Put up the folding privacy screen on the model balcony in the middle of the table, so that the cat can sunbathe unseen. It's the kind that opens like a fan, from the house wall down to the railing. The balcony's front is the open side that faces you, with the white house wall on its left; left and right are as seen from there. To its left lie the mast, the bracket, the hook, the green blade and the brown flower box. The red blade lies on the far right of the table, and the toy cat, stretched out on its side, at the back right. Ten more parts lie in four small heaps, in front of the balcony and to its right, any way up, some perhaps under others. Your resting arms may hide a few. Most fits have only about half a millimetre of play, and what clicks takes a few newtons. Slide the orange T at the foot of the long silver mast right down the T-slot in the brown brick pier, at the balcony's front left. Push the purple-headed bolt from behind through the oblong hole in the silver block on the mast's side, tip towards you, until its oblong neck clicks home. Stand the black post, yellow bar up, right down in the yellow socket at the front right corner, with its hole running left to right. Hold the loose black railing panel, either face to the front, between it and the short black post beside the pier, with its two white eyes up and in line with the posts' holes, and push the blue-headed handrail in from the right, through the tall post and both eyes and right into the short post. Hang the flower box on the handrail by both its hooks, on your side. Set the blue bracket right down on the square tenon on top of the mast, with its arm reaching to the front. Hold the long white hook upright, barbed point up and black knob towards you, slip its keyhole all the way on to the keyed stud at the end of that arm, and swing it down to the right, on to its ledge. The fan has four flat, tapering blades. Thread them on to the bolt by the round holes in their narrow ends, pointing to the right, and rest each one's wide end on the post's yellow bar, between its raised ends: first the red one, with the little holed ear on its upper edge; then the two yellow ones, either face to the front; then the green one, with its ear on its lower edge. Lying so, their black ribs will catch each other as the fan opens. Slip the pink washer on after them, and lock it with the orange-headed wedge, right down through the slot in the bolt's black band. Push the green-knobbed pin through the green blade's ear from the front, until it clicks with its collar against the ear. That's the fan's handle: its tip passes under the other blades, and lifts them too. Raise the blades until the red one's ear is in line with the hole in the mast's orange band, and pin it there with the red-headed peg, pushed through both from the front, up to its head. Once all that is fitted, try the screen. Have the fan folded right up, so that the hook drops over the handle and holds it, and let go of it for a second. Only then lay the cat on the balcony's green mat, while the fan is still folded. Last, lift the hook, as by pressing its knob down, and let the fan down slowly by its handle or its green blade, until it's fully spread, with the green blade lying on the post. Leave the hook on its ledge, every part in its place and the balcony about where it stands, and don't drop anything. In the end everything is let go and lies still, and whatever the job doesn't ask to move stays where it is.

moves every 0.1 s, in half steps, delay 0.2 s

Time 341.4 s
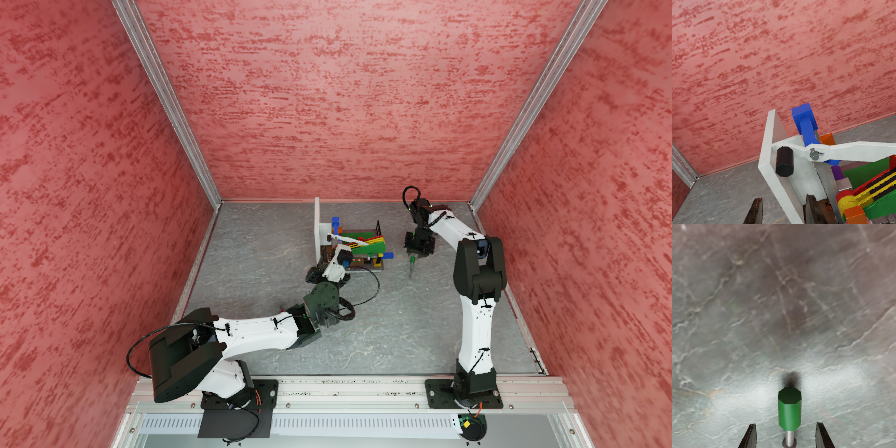C550 R573717390501600508596501472034 L495657357499497600591541502024

R503514500
R500518500
R500520500
R500520497
R500520497
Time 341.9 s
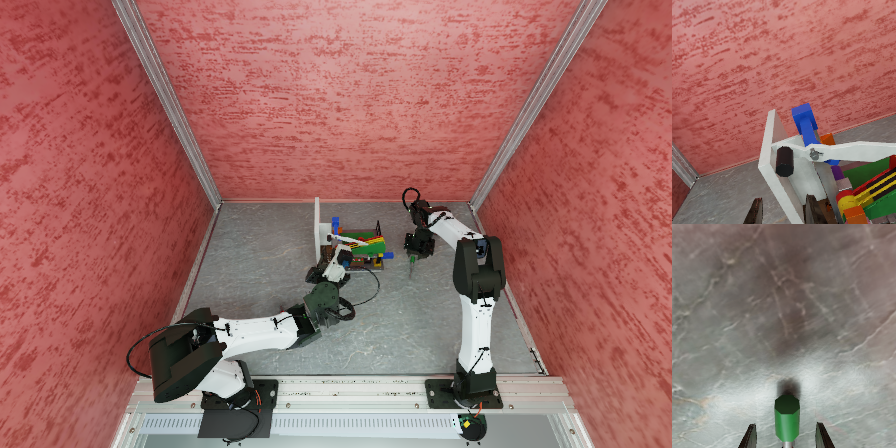C550 R574719390501600507596501472034 L495657357499497600591541502024

R500518497
R500514500
R499510502
R499504502
hold
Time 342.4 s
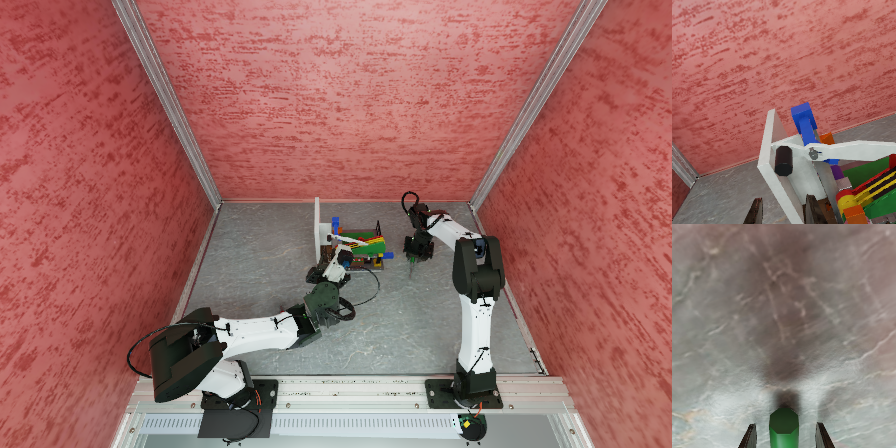C550 R574722389501600507596501472034 L495657357499497600591542502024

hold
R500502497497500500488
R500502497497500500488
R498500499498500499493
hold
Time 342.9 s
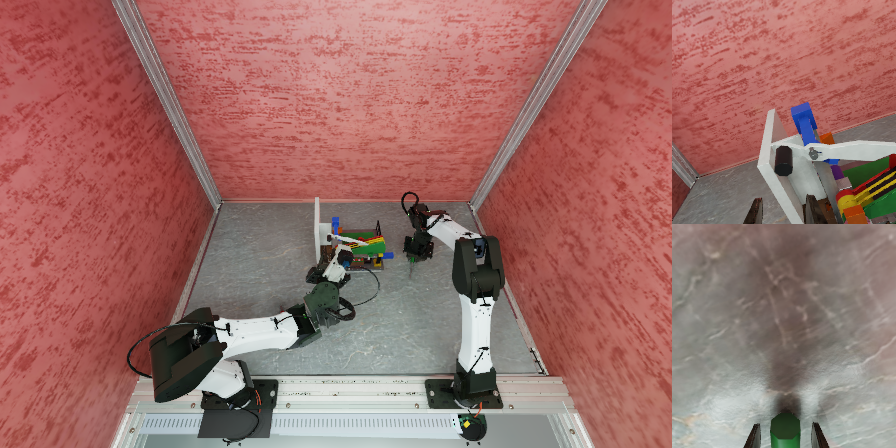C550 R574723389501600507596501472026 L495657357499497600591542502024

R499496502
R500496503
R500496503502500501477
R500496503502500501477
R499496502500500500487
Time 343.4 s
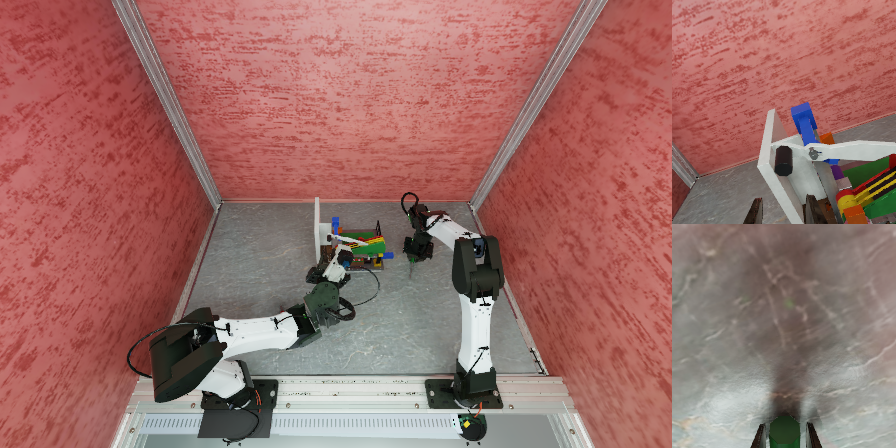C550 R574723389501600507596501472019 L495657357499497600591542502024

R499496502502500501487
R500496503502500501487
R500496503
hold
R500496503
R499496502
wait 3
R501466498500504500490
R502434494500510500490
R502408489503520503490
R501392480507530504490
R508414448505540504490
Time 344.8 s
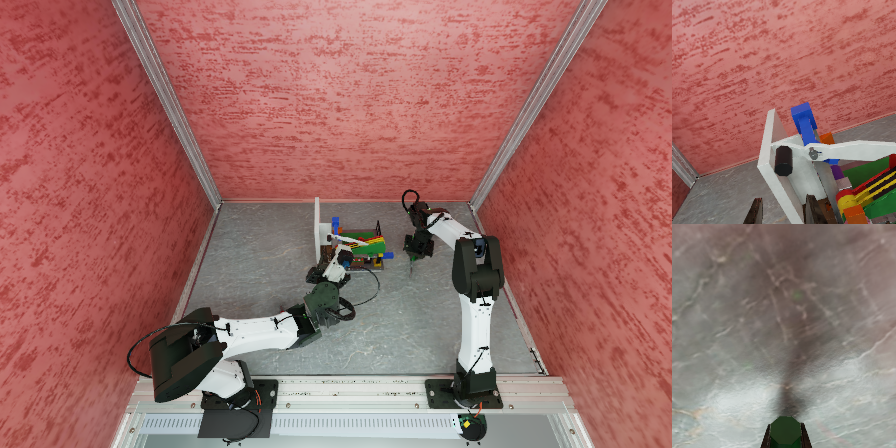C550 R574720390501600507595501470014 L495657357499497600591542502024

R509442426502548504490
R509476431497538503490
R508492427495540503490
R508494427496544505490
R507492437499536504490
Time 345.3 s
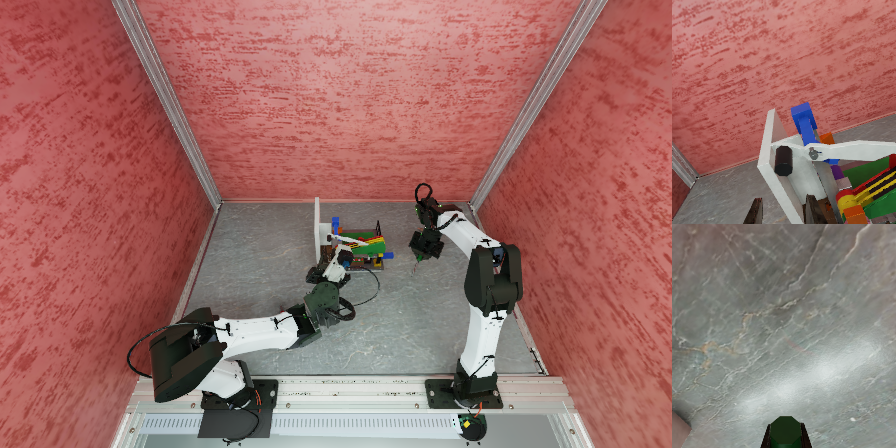C550 R575707380501600508587503450014 L495657357499497600591542502024

R507484437502538504490
R508488433505542504490
R509496438502536504490
R508498433500538503490
R509502431500542503490
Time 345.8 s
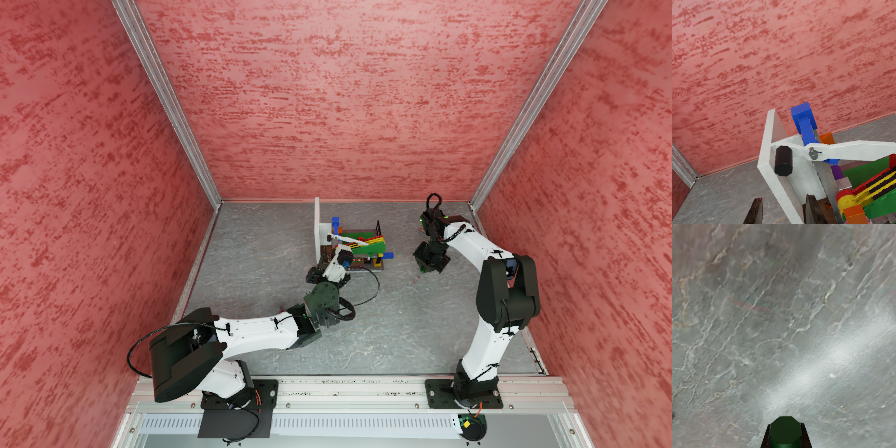C550 R576707367500600505573503432014 L495657357499497600591542502024

R508508436499536502490
R508508430499538502490
R509512428499540502490
R509514431499536502490
R509516428499538502490
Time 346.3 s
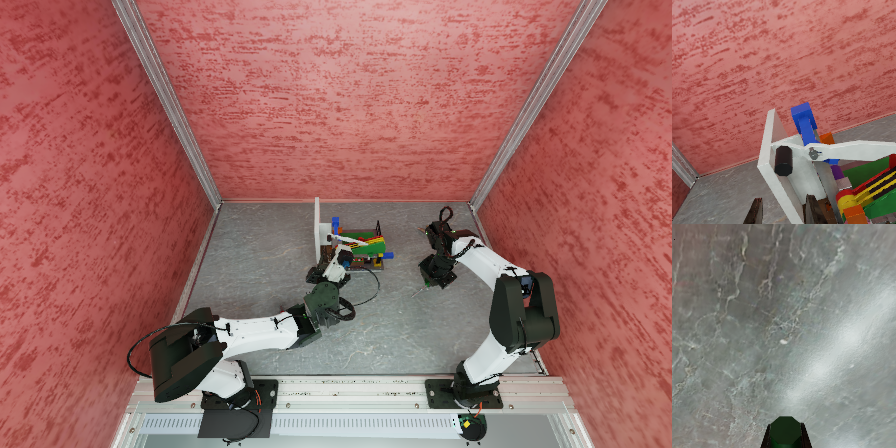C550 R578708354500600504556503417014 L495657357499497600591542502024

R511520427502540501490
R509520431499536502490
R510524434502534501490
R509528444504530501490
R509532444503526500490
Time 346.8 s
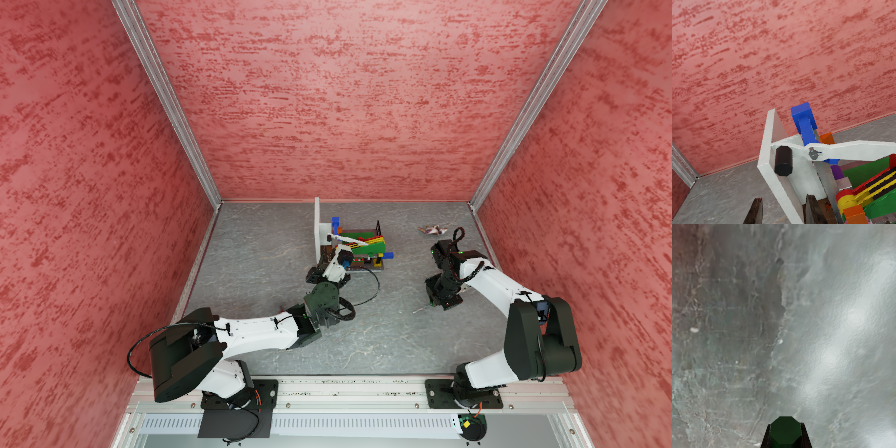C550 R579711339500600502537502407014 L495657357499497600591542502024

R506534463502520501490
R504534480500512500490
R503536484498508499490
R503534487498506499490
R503532484
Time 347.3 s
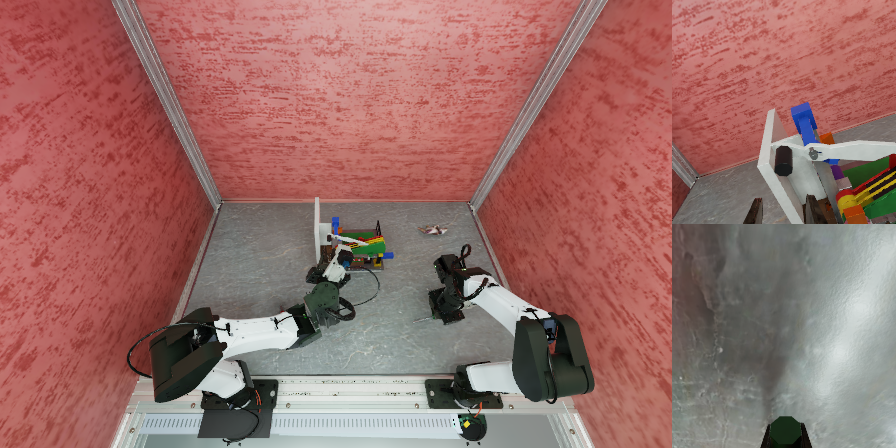C550 R580716331499600503525504403014 L495657357499497600591542502024

R503528487
R503526484494502498490
R503526484494502498490
R503528481491502498490
R504528480491502498490
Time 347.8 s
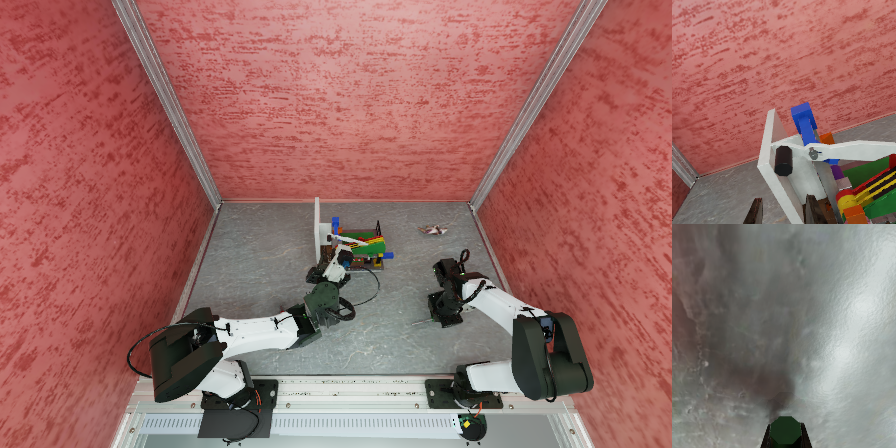C550 R580720331499600504524504403014 L495657357499497600591542502024

R504522483494500498490
R504516483
R503512484
R505510486
R505510486
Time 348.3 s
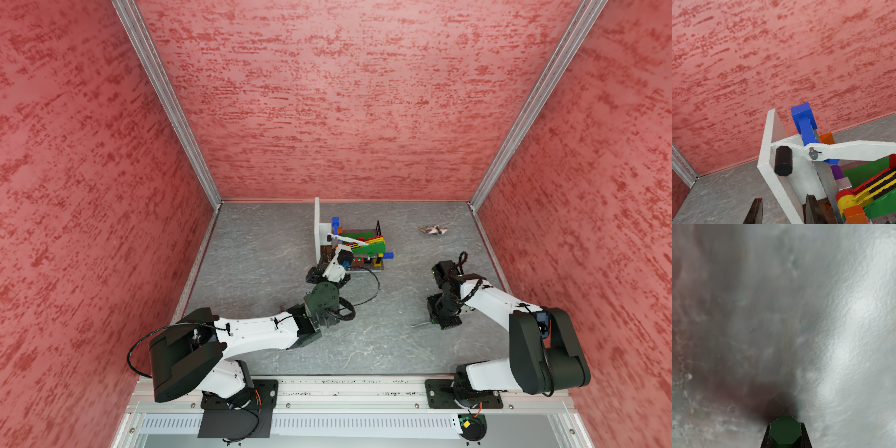C550 R581722330499600502524502403014 L495657357499497600591542502024

R503510484
R503508487
R504504493
R503502497
hold
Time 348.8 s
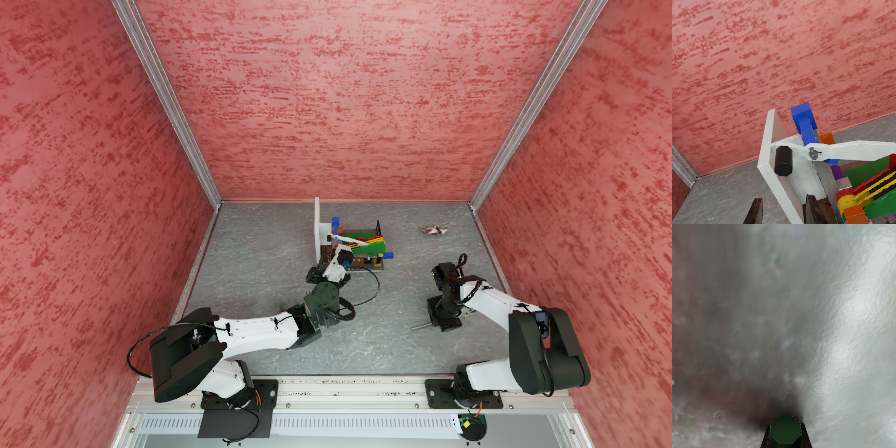C550 R581723329499600501524501403014 L495657357499497600591542502024

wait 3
R502500501498500499514 L508528494489506491500
R500500500498500499512 L516558490480510483500
R500500500500500500510 L516562490478510483500
R501500493496502499500 L514576483473510479500
R503500487493502499500 L510586477469508478500
R502500486493500499500 L507576477472506481500
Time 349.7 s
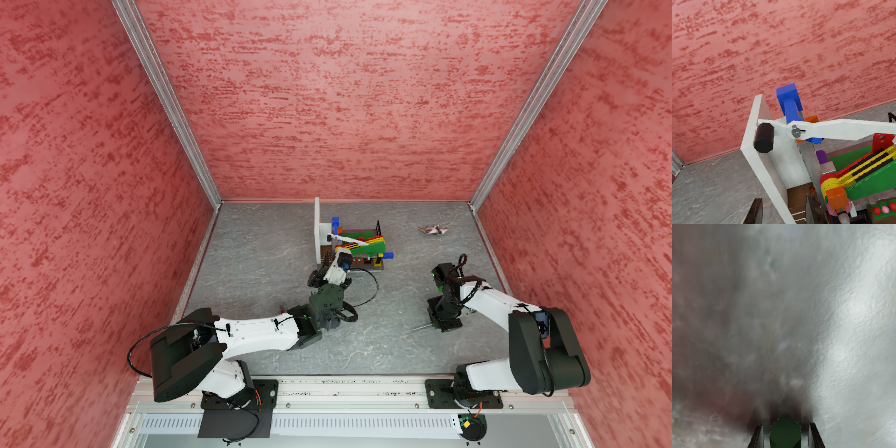C550 R581723328500600501524501403026 L496663356501504600593537497024

R498476487493494502500 L498582472469502481500
R491454489495488506500 L491588468467500480500
R490450494496488507500 L488576471473498482500
R490440499496488517500 L479580466470494482500
R491438495490490526500 L470586461468490482500
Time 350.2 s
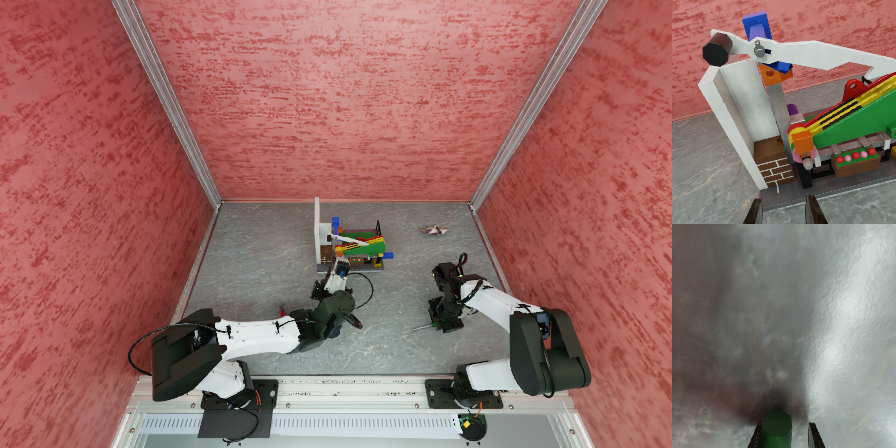C550 R581720327500600498525498403026 L499677351506522597597523489024

R491448492489492525500 L471576464471490485500
R489454491488492532508 L460578460471486485505
R489460485486494541508 L452582455471482485505
R491468489487496536500 L455570461475484489500
R494462500493498536505 L443568459475480489500
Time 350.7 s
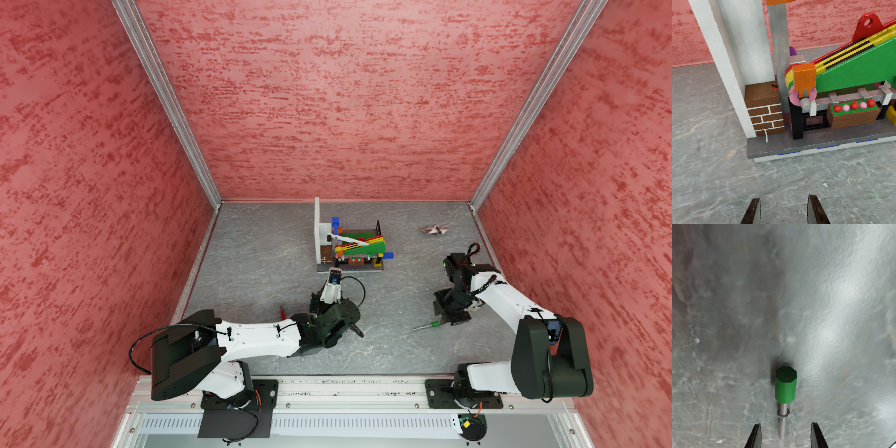C550 R582712328489599494526498404030 L496687346504535594599512491027

R499456510497502537505 L433566455475476489500
R499460513499502531500 L441554462480480493500
R493472508502498523500 L432550456480476493500
R483484496500494516500 L424548453480470493500
R483488496499494513500 L434540461486474495500
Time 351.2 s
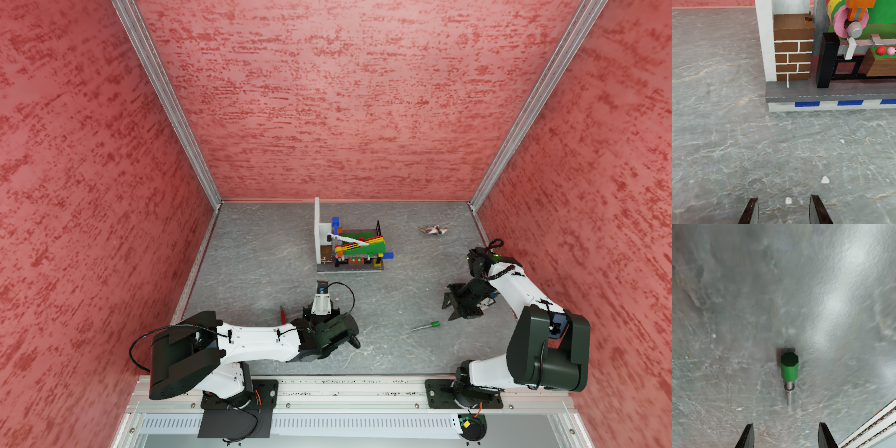C550 R585706330473596493521499402037 L489697339498547588600504500028

R486490498499496510500 L422538459486470498500
R487490499501496508500 L412536458487468499500
R490490502500498506500 L421530463490472502500
R495494503 L418524463492472503500
R497496503 L423518467495472503500
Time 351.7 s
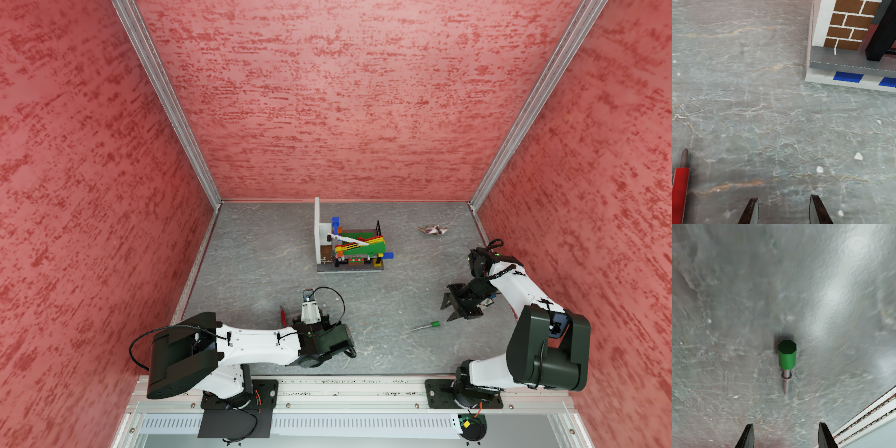C550 R584705329468594492523499403037 L481703332488555583599499515028

L423516467493474505500
L426514470495476506500
L439510476496484507500
L443506480498486509505
L448504481496488510505
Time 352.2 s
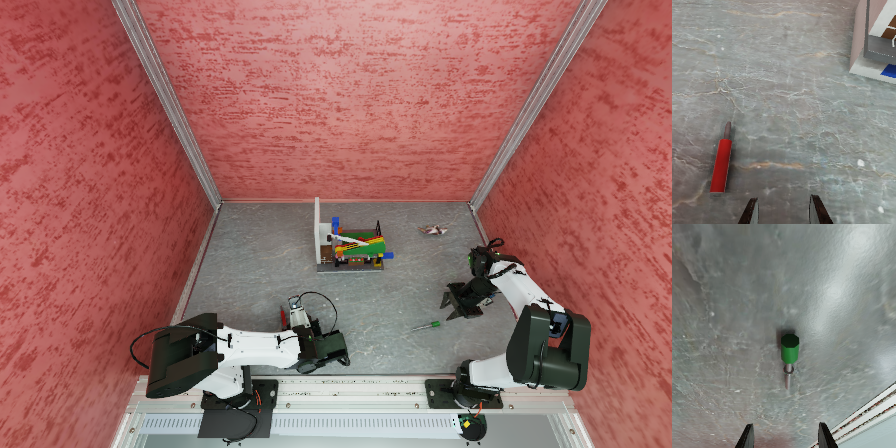C550 R583704329467594492524500403037 L473705328479558579596496529028

L449502482496488510500
L449502482498490511500
L449500482498490511500
L449500482498492511500
L451500484498492511500
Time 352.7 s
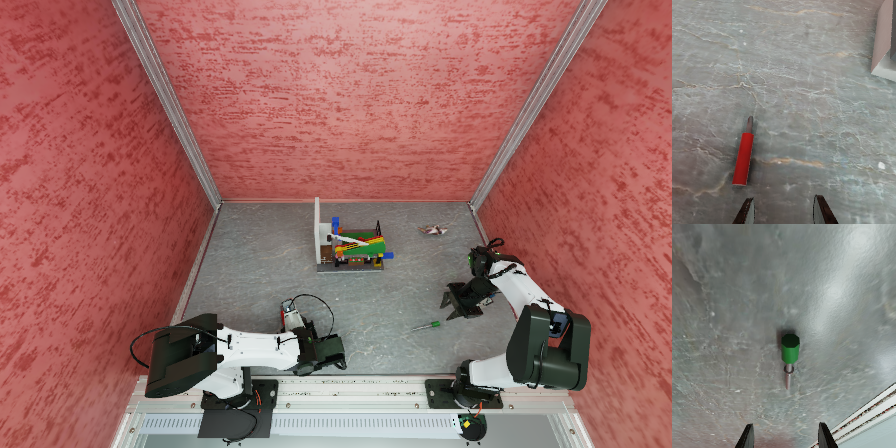C550 R583704329467594492524500403037 L469706326474558577594495534032

L457500486497494513500
L462502488497496513500
L465502491498496514500
L467500492499498513500
L468500494498498514500
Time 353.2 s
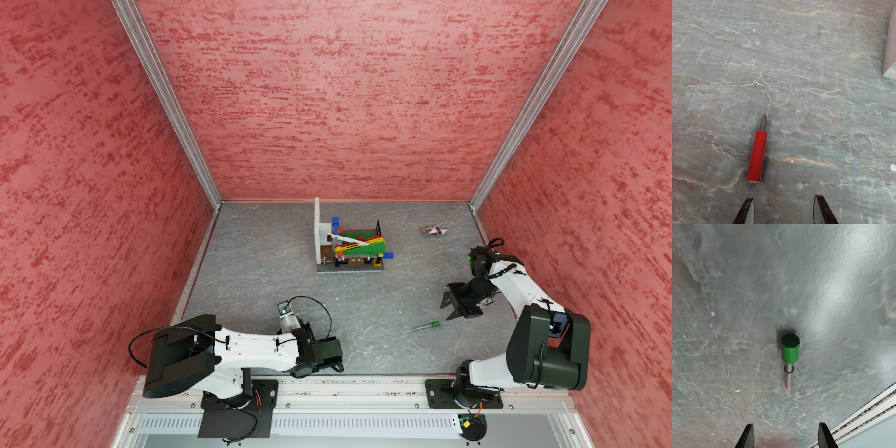C550 R583704329467594492524500403037 L467706324472559576593495537032

L468500494498498514500
L473500495498498511500
L480500496499500510500
L489498498
L494498500
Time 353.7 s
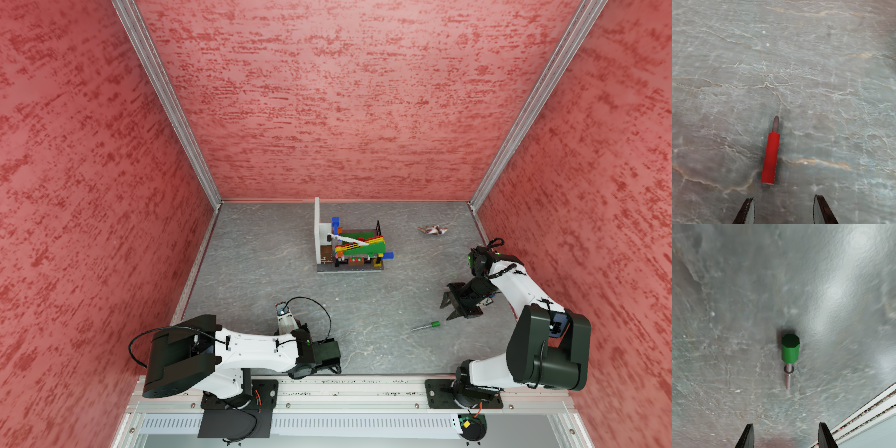C550 R583704329467594492524500403037 L464706324469558575592500538032

hold
hold
hold
hold
hold
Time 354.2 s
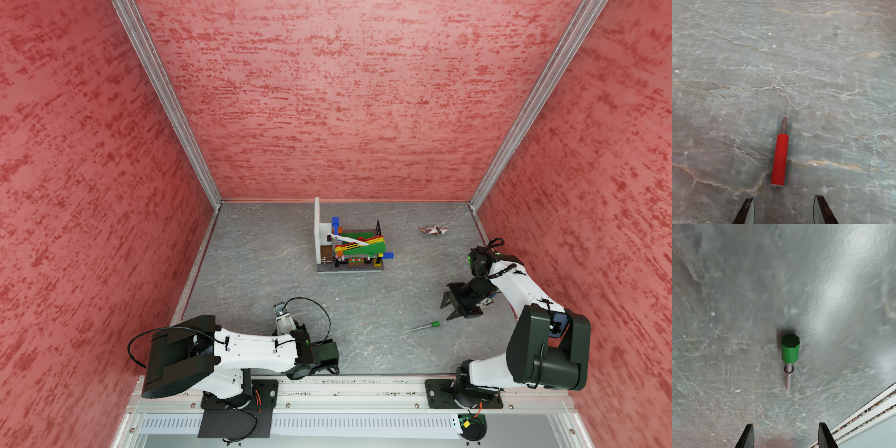C550 R583704329467594492524500403037 L462706323468558575592502538032

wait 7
R500518506505504494500 L512512513501508496500
R502534513509508487500 L522524527502514494500
R495554503508506485500 L513538530504518493500
R491562492506506487500 L505546531504516493500
R494556489505506491500 L496548526501512496500
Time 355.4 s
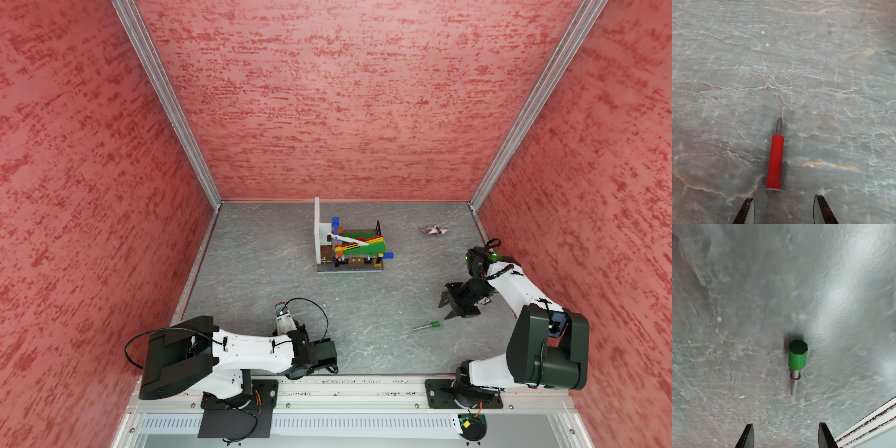C550 R582707330469595493523501403037 L463709325471557577594501534032

R499544492502506494500 L499540523500506497500
R501534496502504494500 L501532520
R501522496 L507522514
R501518493 L508514509
R505512491 L513508506
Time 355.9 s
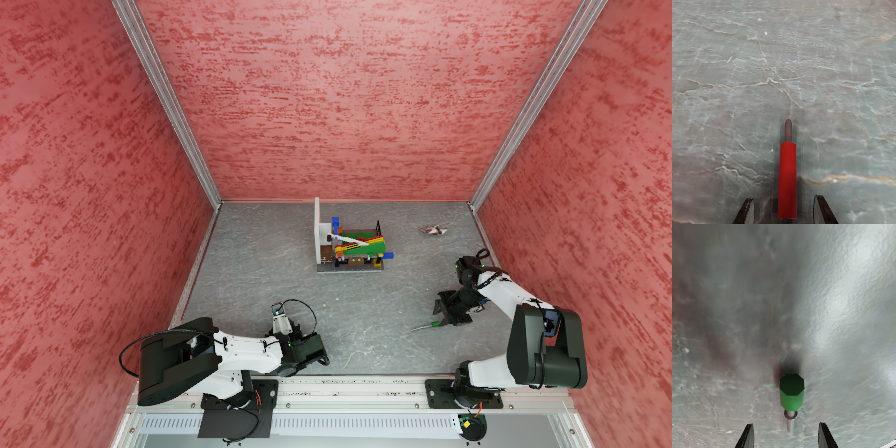C550 R580716329473596495522501402037 L458717328474557578595502530032

R505512488 L510506504
R503510487 L506506502
R504510490498502499500 L507506504
R504508495 L512504505500502497500
R500514500 L510510506
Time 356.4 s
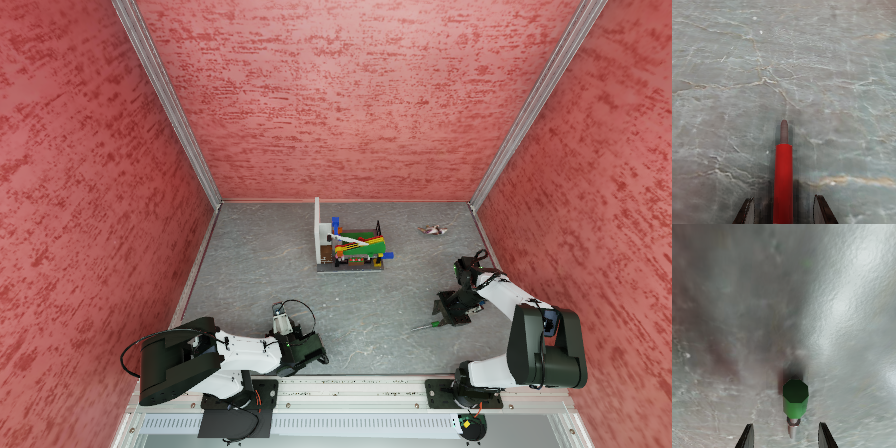C550 R580717329473596495522501402037 L459718329475557579596501529032

R499518502 L509512508
R498518499 L505514507
R498518496 L502514507
R498516496499500502500 L500514506497498497500
R498518493 L497516503
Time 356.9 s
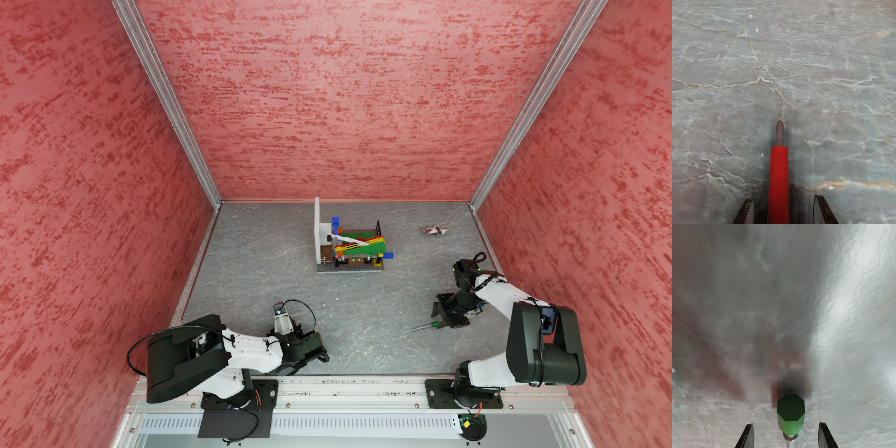C550 R580719328474596495521501402037 L459719330476556579596501529032

R497516495 L499514502
R498510496 L501514498496500499500
R498504499 L501512498
L504512498
R497502497 L504508498
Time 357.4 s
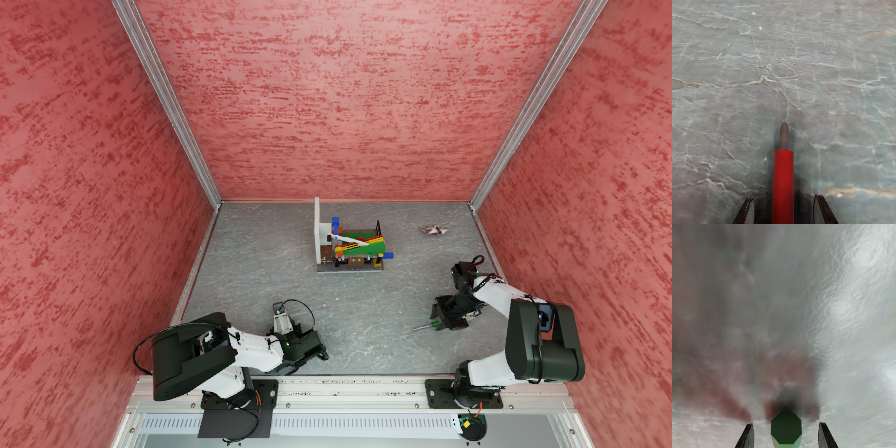C550 R580722328474596495521500402037 L458721331475556579595501530033

R498502496499500502485 L504508498
R498502496499500502485 L503506497
R497500497499500502492 L503506497
L501506498
L501504498
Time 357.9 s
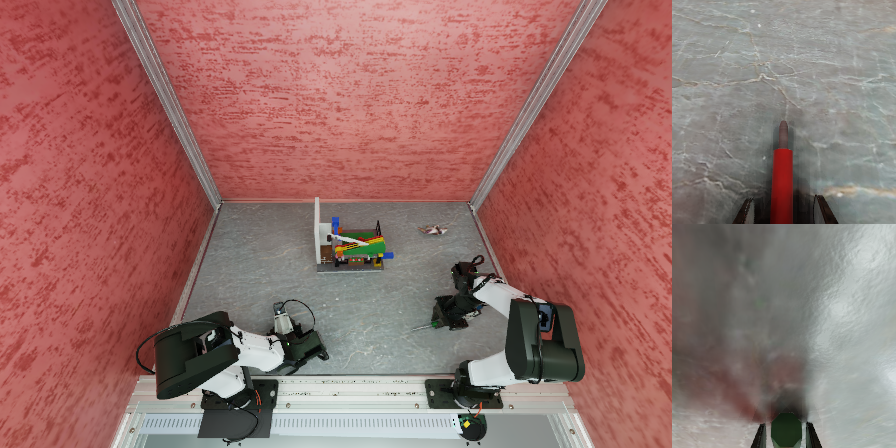C550 R580722328474596495521500402023 L459721331475557579595501530033

hold
R498500499500500500478 L501502498500500500486
R498500499500500500478 L500502500500500500486
R498500499500500500487 L500500500500500500492
R501500498500500500487
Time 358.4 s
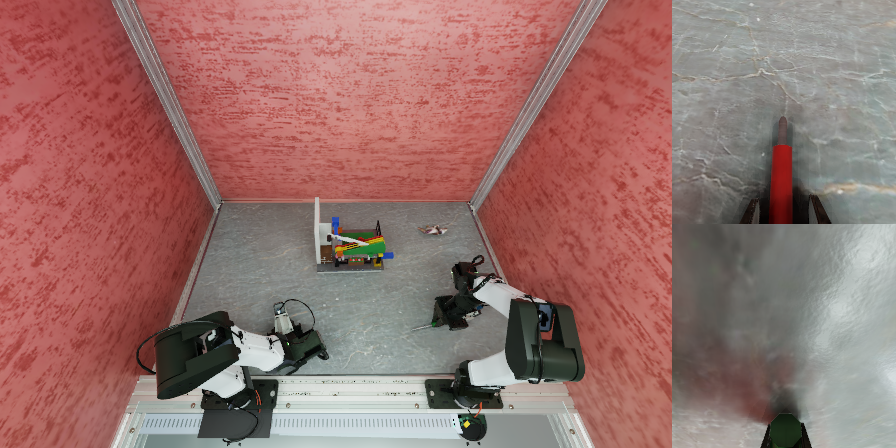C550 R580722328473596495521500402014 L459722330475558578595501530023

R501500498500500500487
hold
L500500500500500500480
L500500500500500500480
L500500500500500500490
L500500500500500500490
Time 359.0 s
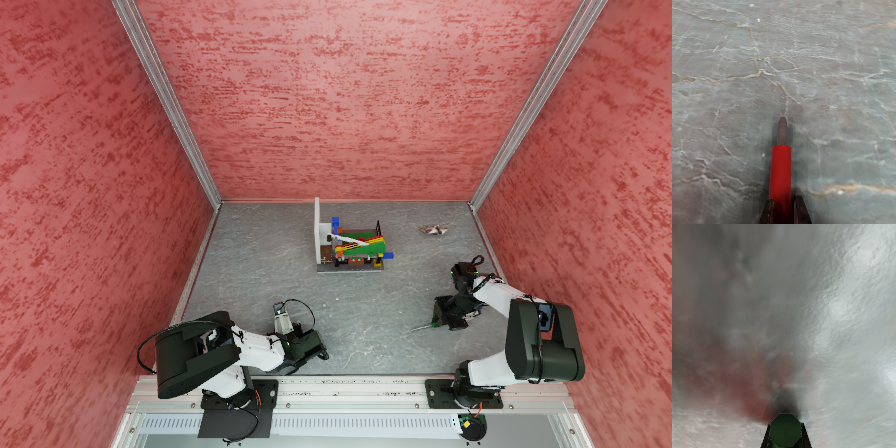C550 R580722327473596494521500402014 L459722331475558578595501530011

L500500500500500500490
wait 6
R497472497500494500490
R498442496502490501490
R495420509513480503490
R493410529526474504490
R487446521530466505490
R482484508529458507490
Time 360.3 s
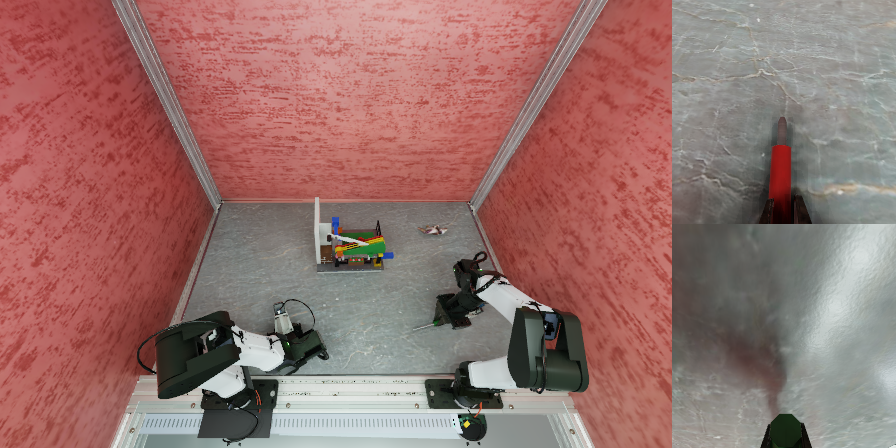C550 R580716327473596496525503403014 L459722331475558578595501530011

R478504504529454507490
R475508510532452506490
R474500527540450506490
R474496539543450506490
R473496543543450506490
